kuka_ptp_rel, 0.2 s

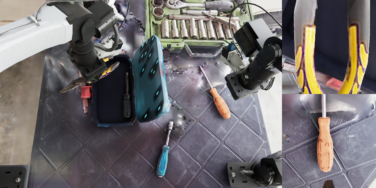R joints 19 85 60 -66 0 0, 226 -311 102, -1 0 -100, 32 -95 0, 0. L joints -42 124 104 -72 2 11, 301 114 74, -6 0 -100, -80 -60 5, 51. Camera -2 0 704, 35 -6 -94, -2 -100 5

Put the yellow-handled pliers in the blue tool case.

L: PTP_REL {A1 -3.01, A2 2.17, A3 4.05, A4 -2.04, A5 -0.34, A6 -19.53}
L: GRIP(10.1)
